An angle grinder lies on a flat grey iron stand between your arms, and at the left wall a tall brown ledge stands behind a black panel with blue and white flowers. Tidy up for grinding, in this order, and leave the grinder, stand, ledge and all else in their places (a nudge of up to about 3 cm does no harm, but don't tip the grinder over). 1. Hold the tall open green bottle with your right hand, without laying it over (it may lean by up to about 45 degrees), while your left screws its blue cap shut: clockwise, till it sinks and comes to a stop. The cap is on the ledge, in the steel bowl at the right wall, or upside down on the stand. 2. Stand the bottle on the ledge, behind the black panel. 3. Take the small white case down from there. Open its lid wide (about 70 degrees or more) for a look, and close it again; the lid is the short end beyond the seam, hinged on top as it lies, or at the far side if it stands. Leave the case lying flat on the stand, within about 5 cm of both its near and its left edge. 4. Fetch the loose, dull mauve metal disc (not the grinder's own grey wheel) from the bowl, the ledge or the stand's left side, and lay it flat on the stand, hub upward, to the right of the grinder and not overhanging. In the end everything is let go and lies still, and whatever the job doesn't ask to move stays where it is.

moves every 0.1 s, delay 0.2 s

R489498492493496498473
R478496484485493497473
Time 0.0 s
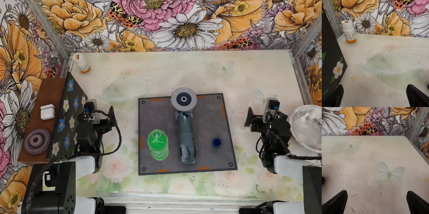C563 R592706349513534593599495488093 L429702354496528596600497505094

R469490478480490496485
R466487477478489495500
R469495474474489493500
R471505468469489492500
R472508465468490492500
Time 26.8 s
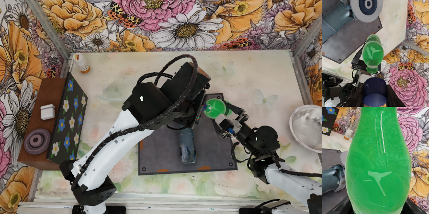C563 R540678338437500578562440550064 L523646324548580537534444576032

L502509501
L500504500
L500503500
L500502500
L500502500
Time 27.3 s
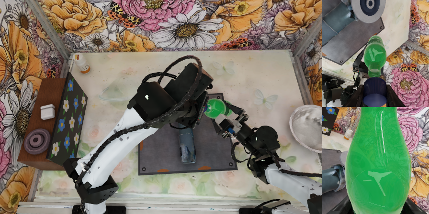C563 R540678338437500578562440550064 L524649325547581535536446576032

hold
hold
hold
hold
hold
R500498501
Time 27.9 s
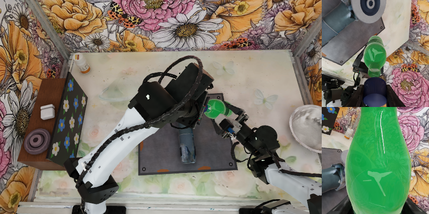C563 R540679338437502578562440551064 L524649325546581535537446576032

R500498501 L506509502
L511516504
L516519505
L514509505
L513504508503499497490
R500496500 L510507509503499498490
R500495500 L509510509
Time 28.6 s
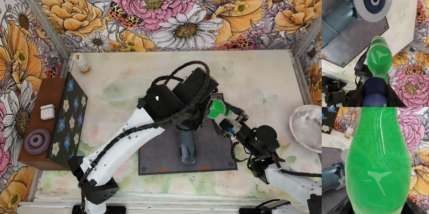C563 R540680338438503578562441551064 L527655325545583533539448576032

R499495500 L509511506
R499494500 L508509504
R500495500 L508508503
R500496500 L507508503
R499497500 L507510503
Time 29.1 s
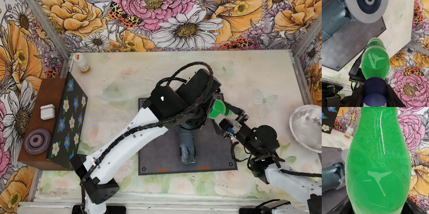C563 R540680338438503578562440551064 L529658328545581536537446575032

R499497500 L507510503
R499497500 L506510502
R498497499 L505510501
R498497499 L505510501
R498497499 L505510501
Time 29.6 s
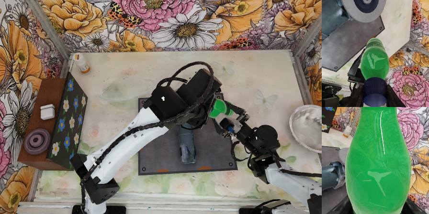C563 R541680339439503579562440550064 L530658329546581537537445575032

R498497499 L504510500
R497497499 L504510500
R497497498 L504510500
R497496498 L504509499
R497496498 L504509499
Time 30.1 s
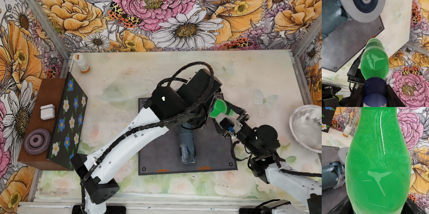C563 R541680339439503579563440550064 L530658329546580537536444575032

R497496498 L504509499506514507490
R497496498 L503509499514528514490
R497496498 L503509499521540520490
R498496499 L502508498525546523490
R499496499 L502506498527549524490
R500496500 L502505499528551525490
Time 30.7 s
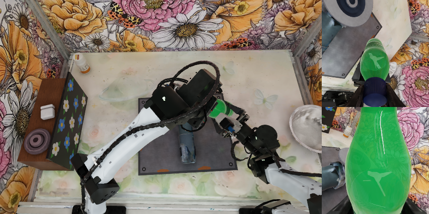C563 R541680339439503579563441551064 L530658329546581537559441555032

R500496500 L502504498528552525490
R500496500 L502504498529552526490
R501496500 L502503498529553526490
R501496501 L501503499529553526490
R501496501 L502503499530553526490
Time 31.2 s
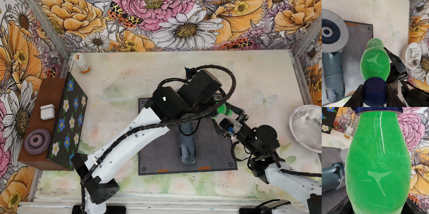C563 R540680339438503578562441552064 L531659329546581537589457484032

R501496501 L502503499530553526490
R501497501 L502503499530553526490
R501497501 L502503499530554526490
R501497500 L501502499531554526490
R498499499 L500500500500500500490
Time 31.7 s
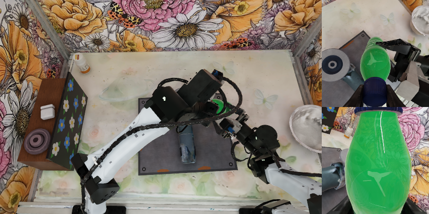C563 R541679339439502579563440550064 L531659328546580537573490432032

R497501498 L500500500500500500490
R496502497499497500490 L499501499498497499490
R498500498
R498500499
R498500499 L500500500509514507490
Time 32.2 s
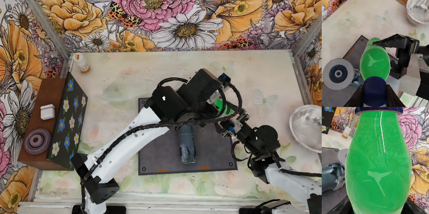C563 R541679339439501579563441550064 L531659329547580537562501421031

R498500499 L500500500517527513490
R498500499 L500500500524538519490
R497501498 L500500500500500500490
R494504496498496500490 L500500500500500500490
R494505495497495500490
R497502497 L501499502
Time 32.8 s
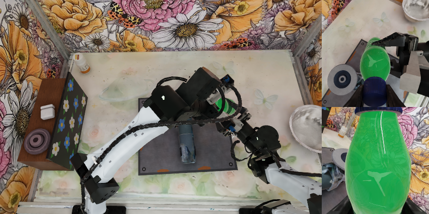C563 R542678340441500581564440547064 L532658329549579538555506416032

R498501499 L501498503
L502497503503501500490
L502497503503501500490
L502497503503501500516
L502497503503502500516
L502497503503502500514
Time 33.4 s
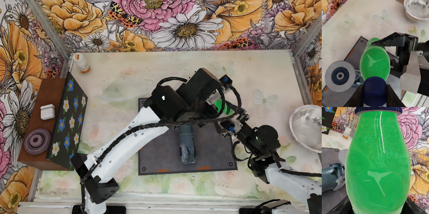C563 R541679339439501579563441550064 L531659329548580537557504418032

R510504506499507500490 L502495503
R517510511497512499490 L500494503
R517511512496512499490 L500494504502498498500
R517511511496511499490 L493485499501498498510
R515511510496511499490 L487476493501498498510
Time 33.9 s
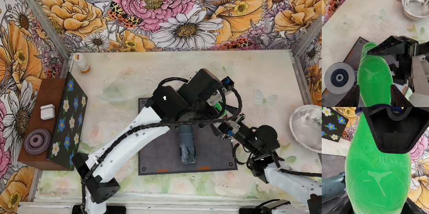C563 R536676336430498572558439554064 L532659329548580536554506416046

R510501504492503502490 L486462487502501494506
R503492497487495504490 L486451484503504491500
R496482490483488507490 L486448481505506488500
R488472484483483509490 L487445480506508485500
R481471479482479510490 L487448479506509483500
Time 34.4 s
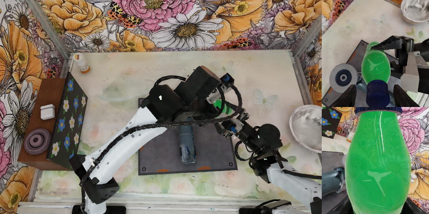C563 R540676338434501575561443555064 L531653328551577538553507416056

R480479475479478510490 L490454480506509483500
R479487472476477509490 L493462481506510483500
R479489470475478509490 L494465481507510483500
R479488468476478509490 L493466481507510482500
R478486467477478509490 L492463481508510481500
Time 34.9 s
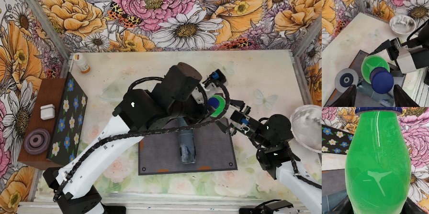C563 R535664332419501558553460575064 L527640323565566538547504412056

R477486465477477509490 L492463480509511480500
R476487463477477509490 L491465480509511480500
R475490461477477509490 L490470478509512480500
R477492463478479508490 L490473479509511480500
R483493471483483506490 L493476482508509484500
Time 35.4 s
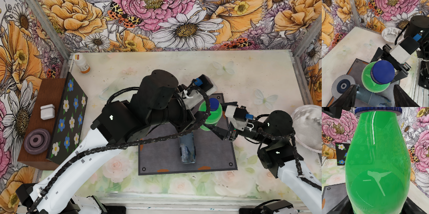C563 R527658322407500537537483591064 L523634318578551535540502408056

R490495482488489504490 L504478489507507487500
R495498490492494501490 L512481495505506491500
R497501494493497500490 L514489497503505494500
R497503496494497499490 L514495498501504496500
R497503496494498499490 L514496499501503496500
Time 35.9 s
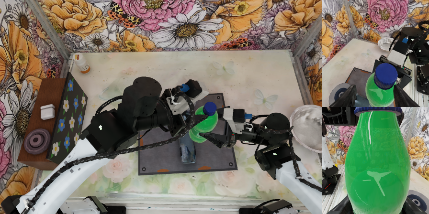C563 R522656315403497523523496597064 L522631315586539533535503406056

R497503496495497499490 L512495499501502496500
R498503497495498499490 L510494499501502496500
R499502498496499499490 L509494499501501497500
R499502500497500499490 L509496500501501497500
L506495499
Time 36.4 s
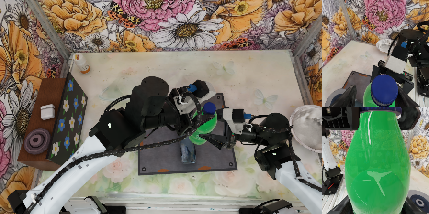C563 R522656314402498521521499598064 L526632316587538531533503406056

L504492498500501497500
L502492498500501497500
L501492497500501497500
L501491497500501497500
L501491497500501497500
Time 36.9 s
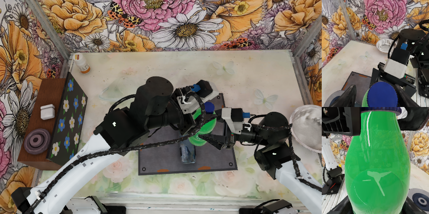C563 R522657313402499521521502598064 L528633317587538531533503406056

L501491496500501497500
L501492496
L500492496
L500493497
L499494497
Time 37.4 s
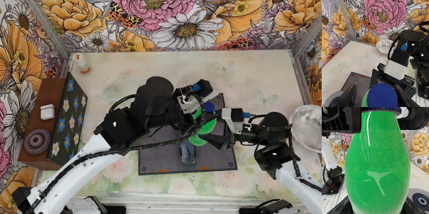C563 R522657313402499521521502598064 L529632317587537531533502406056

L499494498
L499496498
L499497499
L499498499
L498498499
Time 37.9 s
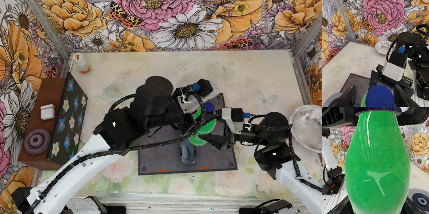C563 R522657313402499521521502598064 L529631316588536531532502405056

L499498499
L499498499
L499499499
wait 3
L500502501
L500502501
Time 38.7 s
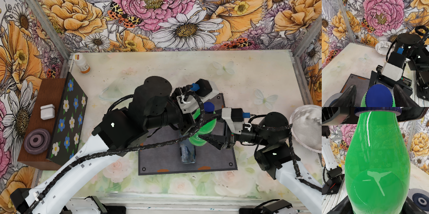C563 R522657313402499521521502598064 L528630316588535531532502405056

L500502501
L500502501500500500460
L500502501500500500460
L500502501500499501463
L499503503500499501470
L499503503500499501470
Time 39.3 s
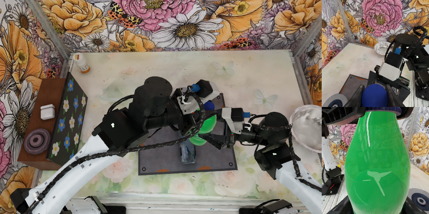C563 R522656314402499522522502598064 L529630315589535530531502405031

L499502503500499501470
R500505499496499499490 L502495504503499498490
R500511499492499497490 L504487506506499495490
R500511499492499497530 L504487506505499495490
R500511499493499497530 L504487505505499495490
R500513498493499497526 L503489505505499496490
R500523498489499496500 L504488503505500495490
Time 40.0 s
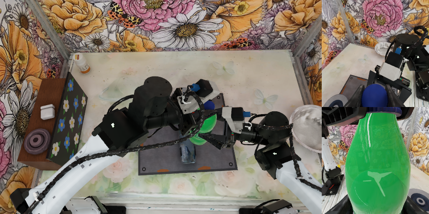C563 R522655314402498522522500598079 L529630315589534530532503405031

R499530500487499495500 L504486503505501495490
R499532500486499495500 L504485502505501494490
R499532501486499495500 L504483502505501494490
R514529498487500496500 L505483502505501494490
R529523496489500497500 L504485501505501495490
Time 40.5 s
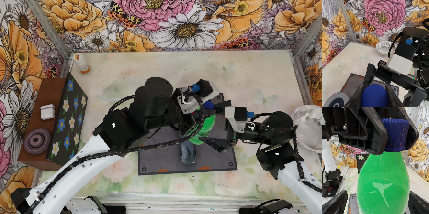C563 R522652313402496521521497598092 L529631316588535532533503406031

R527513495493500499500 L503487501504501496490
R530501490498498500500 L501481499501501498490
R532499486499497501500 L500474498499501500490
R526502489498497501500 L499476497
R523502488498497501500 L495473494498501502490
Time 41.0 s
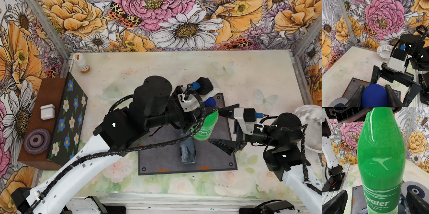C563 R531656313403499523523503597092 L530627317589531533533505406031

R521502488499496500500 L493476492495501505490
R520500491500497500500 L494482492494501506490
R515499492501497500500 L494488492494501507490
R510503493499500500500 L478501497493496507490
R511506497497504499500 L465509504493491507490
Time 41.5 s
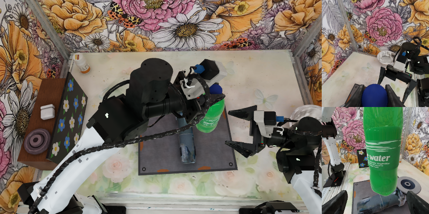C563 R541655311403498523523500597092 L531613317590528533532505406031

R513508499496508498500 L454512510494487506490
R510509501495507499500 L457507506496488504490
R510511503493508499500 L455501503497488502490
R511512505493509499500 L454497502498487501490
R514513506492511498500 L449499505498486501490
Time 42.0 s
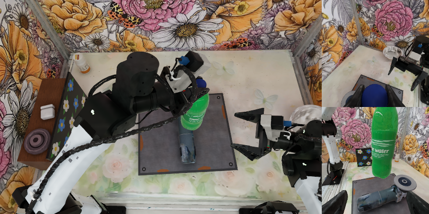C563 R545655309404499526527498596093 L521615323585534540542504409031

R511512505493510498500 L458501504497487501490
R511512505493510498500 L458503505497487502490
R512510506494511498500 L458505506496487502490
R514510507494512498500 L452507508496485502490
R511508506495510498500 L459507505496487502490
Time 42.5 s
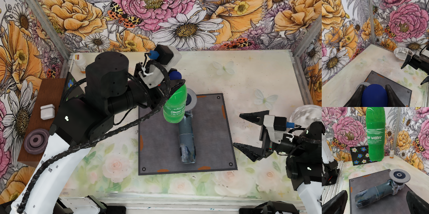C563 R549657310407502536536501593093 L506612328578532553555505416031

R512508505494510498500 L460505503496488501490
R513508505494511498500 L459503503496488501490
R515508506495512498500 L454503505496486501490
R511505504496510498500 L461504502496488501490
R512506505496510498500 L462503501496489501490
